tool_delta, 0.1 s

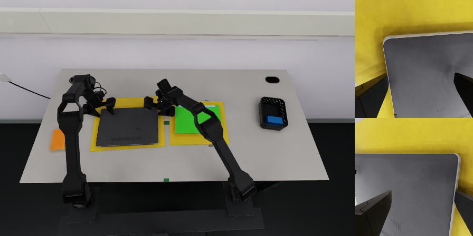R -116 958 593, -61 79 5, 79 61 5, 80. L -379 971 580, 30 94 -18, 95 -29 8, 80. Camera 1000, 2 86 50, 100 -2 0

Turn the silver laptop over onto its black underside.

R498483494503503496498 L499511494498504503500
